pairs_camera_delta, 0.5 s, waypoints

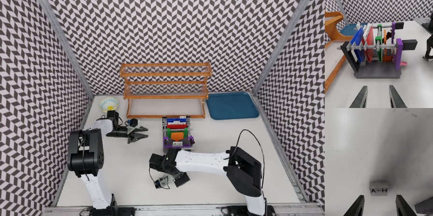R 88 329 815, 24 52 82, -41 -71 57, 48. L -86 129 872, 96 9 25, 7 82 -57, 33. Camera 875, -2 -63 -77

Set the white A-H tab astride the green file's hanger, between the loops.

R: position x=+2 y=+12 z=+13 rotation rx=-0.4 ry=+0.6 rz=-1.1 | L: position x=+0 y=+0 z=+0 rotation rx=-0.2 ry=+0.0 rz=+0.0
